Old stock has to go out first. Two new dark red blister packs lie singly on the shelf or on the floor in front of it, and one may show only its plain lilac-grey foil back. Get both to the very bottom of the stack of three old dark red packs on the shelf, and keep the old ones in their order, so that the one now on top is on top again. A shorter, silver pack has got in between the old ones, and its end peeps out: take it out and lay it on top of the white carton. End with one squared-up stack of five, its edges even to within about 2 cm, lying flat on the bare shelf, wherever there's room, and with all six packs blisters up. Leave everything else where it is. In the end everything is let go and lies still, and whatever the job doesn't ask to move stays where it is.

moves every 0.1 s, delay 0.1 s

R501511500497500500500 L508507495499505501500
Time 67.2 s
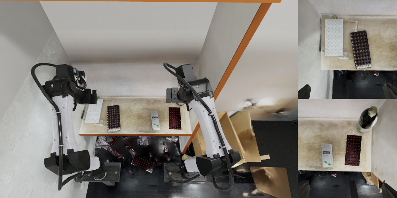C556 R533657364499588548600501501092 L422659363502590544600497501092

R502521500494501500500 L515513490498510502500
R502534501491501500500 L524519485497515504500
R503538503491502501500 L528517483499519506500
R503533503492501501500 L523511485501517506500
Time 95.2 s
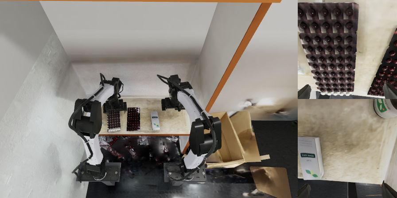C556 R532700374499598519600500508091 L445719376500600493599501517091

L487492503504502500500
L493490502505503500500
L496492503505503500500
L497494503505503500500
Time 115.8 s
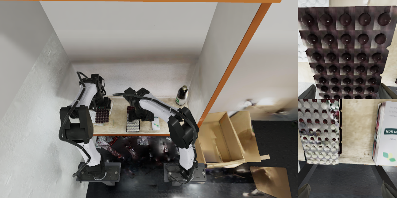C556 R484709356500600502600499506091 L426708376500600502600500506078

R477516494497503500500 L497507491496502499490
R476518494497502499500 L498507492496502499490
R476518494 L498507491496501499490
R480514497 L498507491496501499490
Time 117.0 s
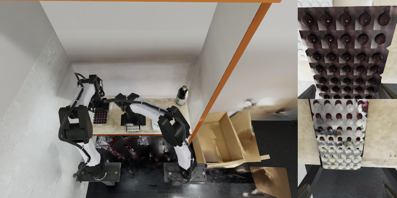C556 R476716354499600501600501503091 L425709374500600499600500503078

R497515495497499498500 L500504497
R497514495498499498500 L500504497
R498515495498499497500 L500503497
R498514495497499497500 L500503497
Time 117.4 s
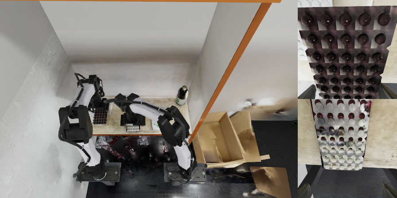C556 R475716354499600501600501503091 L425709374500600499600500503078

R498514495498499497500 L501503498
R498514495498499497500 L500503498
R498514495498499497500 L501503498
R498514495498499497500 L501503498
R498514495498499497500 L500503498
R499512496498500498500 L500503498
R500507497 L501503498
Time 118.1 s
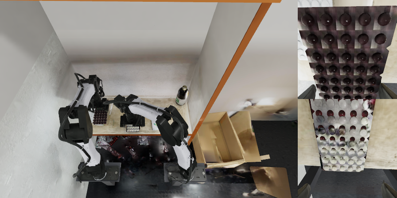C556 R475719353501600499600499504091 L425709374500600499600500503078

R500502499 L501503498
L501503498
L501503498
R497505500 L501503498
R495509500 L500503498
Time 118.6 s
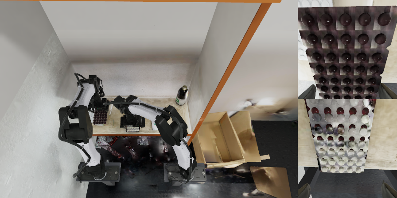C556 R474720353500600499600500504091 L425709374500600499600500503078

R495514499 L500503498
R497515497 L500502499
R498513498 L500502499
R499511498
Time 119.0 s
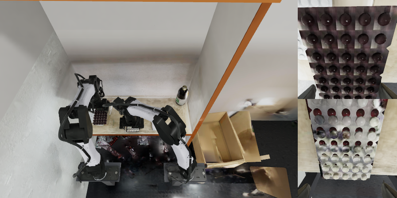C556 R473724353501600499600499504091 L425709374500600498600500503078

R499510499
R500510498
R500510499
R500508499
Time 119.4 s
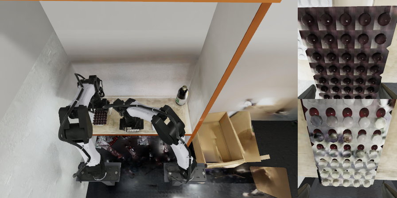C556 R473727353501600499600499504091 L425709373500600498600500503078

R500505499
R500503499
R500502499
R500502499
R500502499
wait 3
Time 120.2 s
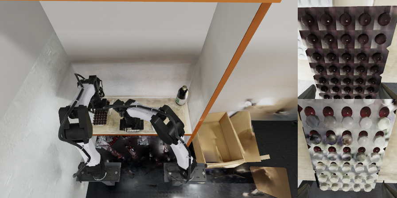C556 R473728353501600499600499504091 L425710373500600498600500503078

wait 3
R500501499
R500502498
R500502497
R500502497
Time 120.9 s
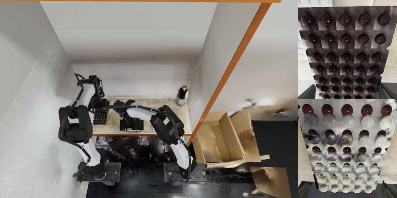C556 R473729352501600499600499504091 L425710373500600498600500503078

hold
hold
hold
hold
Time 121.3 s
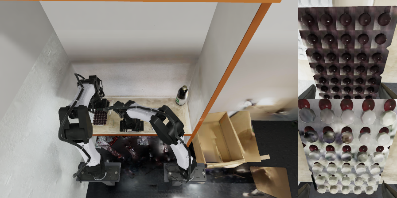C556 R473729352501600498600499504091 L425710373500600498600500503078

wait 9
R500498500500500500492
R500498500500500500492
R500499500500500500484
R500499500500500500484
R500499500500500500484
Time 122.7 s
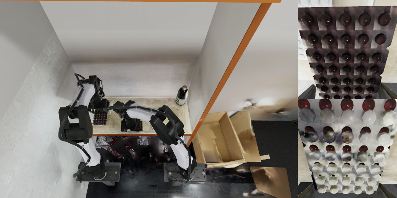C556 R473729352501600498600499504075 L425710373500600498600500503078

R500499500500500500484
R500499500500500500492
R500499500500500500492
R500489500500500500492
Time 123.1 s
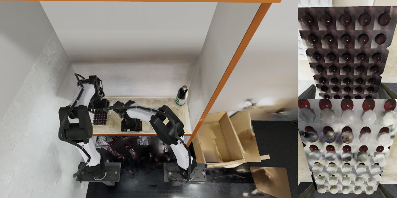C556 R473729352501600498600499504075 L425710373500600498600500503078

R500479500
R502466502
R502456506503499503490
R513458511504498505490
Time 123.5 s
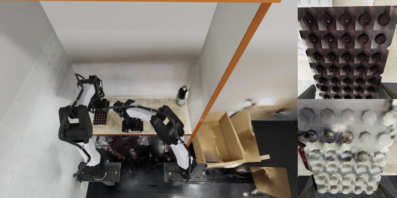C556 R476724350506600495600495504075 L425710373500600498600500503078

R524463515505498506490
R526473513504497505490
R536485510502496502490
R540493507501495501490
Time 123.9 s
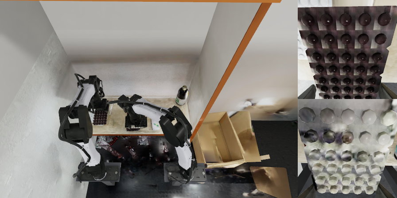C556 R485718352502600497600498504075 L425710373500600498600500503078

R545494508501495501490
R544493510503494502490
R541493510503493502490
R538494509503493502490
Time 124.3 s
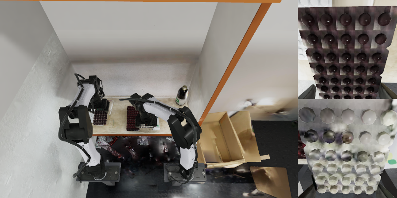C556 R497718353502600496600498505075 L425710373500600498600500503078

R526494508503494502490
R520499506503494501490
R516503506503495501490
R517505505502496501490
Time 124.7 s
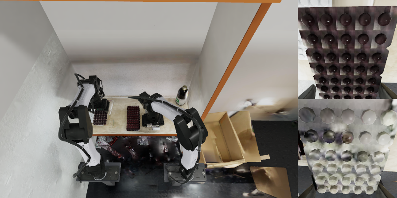C556 R505720355502600496600499509075 L425710373500600498600500503078

R516503505502497501490
R511499505503497501490
R506499505503497501490
R504500505503498501490
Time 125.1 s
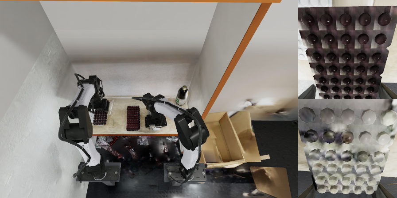C556 R507723355502600496599499511075 L425710373500600498600500503078

R504501504503499501490
R505503504
R505504504
R505502504
